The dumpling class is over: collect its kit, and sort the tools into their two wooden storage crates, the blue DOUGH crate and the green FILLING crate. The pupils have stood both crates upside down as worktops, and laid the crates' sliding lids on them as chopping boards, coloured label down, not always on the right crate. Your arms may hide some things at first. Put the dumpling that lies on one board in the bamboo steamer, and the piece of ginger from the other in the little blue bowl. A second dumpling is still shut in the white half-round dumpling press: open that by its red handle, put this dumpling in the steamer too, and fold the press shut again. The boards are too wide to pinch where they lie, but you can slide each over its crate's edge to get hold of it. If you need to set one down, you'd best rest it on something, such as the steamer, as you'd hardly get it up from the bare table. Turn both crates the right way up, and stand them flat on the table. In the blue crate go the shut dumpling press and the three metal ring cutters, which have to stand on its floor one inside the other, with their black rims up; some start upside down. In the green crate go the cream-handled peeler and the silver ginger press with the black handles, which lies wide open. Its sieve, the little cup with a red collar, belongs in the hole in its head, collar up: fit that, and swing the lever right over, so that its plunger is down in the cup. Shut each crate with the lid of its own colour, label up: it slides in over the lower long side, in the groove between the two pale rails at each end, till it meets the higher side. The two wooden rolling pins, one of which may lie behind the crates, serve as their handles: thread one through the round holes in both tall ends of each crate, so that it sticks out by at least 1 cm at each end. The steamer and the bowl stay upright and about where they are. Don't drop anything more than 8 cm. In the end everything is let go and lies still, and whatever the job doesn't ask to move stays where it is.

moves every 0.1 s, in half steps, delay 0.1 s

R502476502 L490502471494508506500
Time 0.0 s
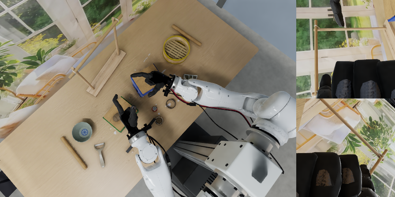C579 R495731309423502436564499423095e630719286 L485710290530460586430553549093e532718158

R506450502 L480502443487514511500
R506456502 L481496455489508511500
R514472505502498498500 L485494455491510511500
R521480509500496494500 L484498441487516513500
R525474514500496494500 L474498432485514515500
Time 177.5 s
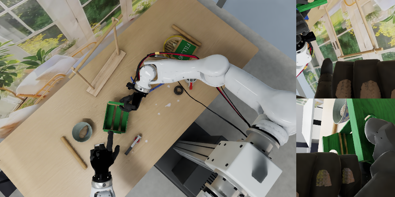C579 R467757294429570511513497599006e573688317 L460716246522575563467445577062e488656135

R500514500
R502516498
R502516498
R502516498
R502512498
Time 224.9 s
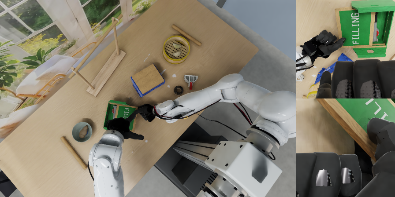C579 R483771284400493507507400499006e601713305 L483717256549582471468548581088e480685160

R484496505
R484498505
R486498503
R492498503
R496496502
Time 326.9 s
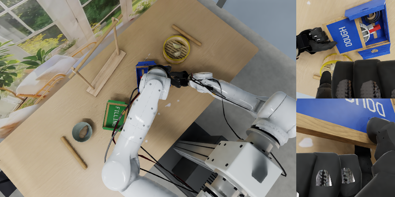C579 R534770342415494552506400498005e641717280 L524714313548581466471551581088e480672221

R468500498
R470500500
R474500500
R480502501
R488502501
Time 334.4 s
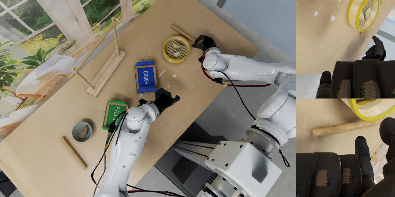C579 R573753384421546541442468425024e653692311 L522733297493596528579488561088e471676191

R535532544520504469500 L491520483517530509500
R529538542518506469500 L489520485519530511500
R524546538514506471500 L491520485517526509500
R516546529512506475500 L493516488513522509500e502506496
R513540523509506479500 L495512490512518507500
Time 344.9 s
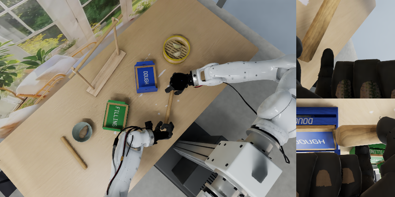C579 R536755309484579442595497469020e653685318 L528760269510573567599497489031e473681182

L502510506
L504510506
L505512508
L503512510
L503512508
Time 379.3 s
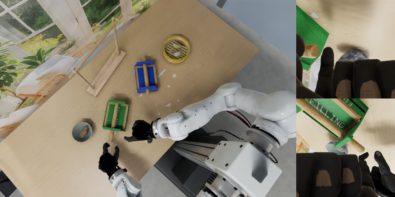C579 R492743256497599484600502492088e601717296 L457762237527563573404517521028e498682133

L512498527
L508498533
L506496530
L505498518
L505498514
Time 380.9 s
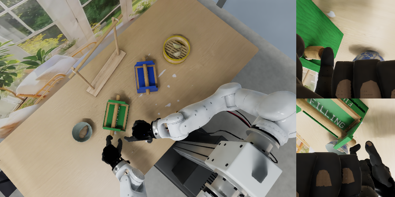C579 R492743256497599484600502492088e601717296 L459761247527562574404517521028e499687136

hold
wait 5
L495488478
L491476453
L486458437
L484446435
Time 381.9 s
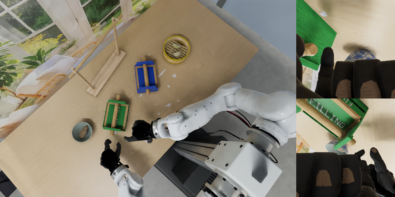C579 R492743256497599484600502492088e601717296 L457758238527562574404518520028e497678134

L484446441
L489452449
L500474474
L506492496
L510496505
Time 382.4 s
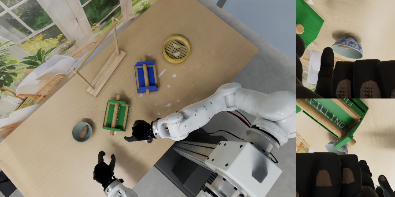C579 R492743256497599484600502492088e601717296 L453749227526563573404517520028e490659133

L508496504
L506496504
L506496506
L504498504
hold
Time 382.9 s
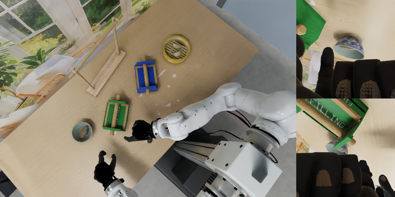C579 R492743256497599484600502492088e601717296 L453749227527562573404517521028e490658133

hold
hold
hold
hold
hold
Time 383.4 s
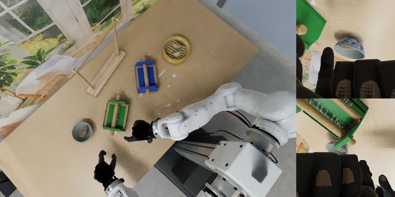C579 R492743256497599484600502492088e601717296 L454749228527562574404517521028e490658133

hold
hold
hold
hold
hold
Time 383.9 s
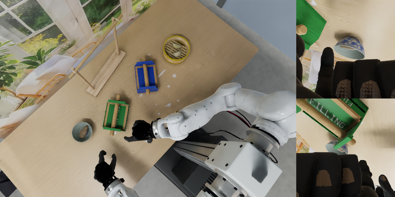C579 R492743256497599484600502492088e601717296 L454749228527562574404517521028e490659133

hold
hold
hold
hold
hold
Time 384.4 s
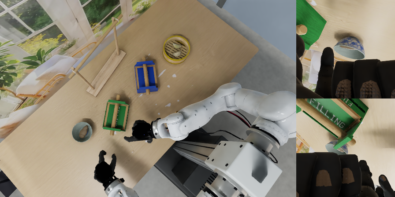C579 R492743256497599484600502492088e601717296 L454749228527562574404517521028e490659133

done
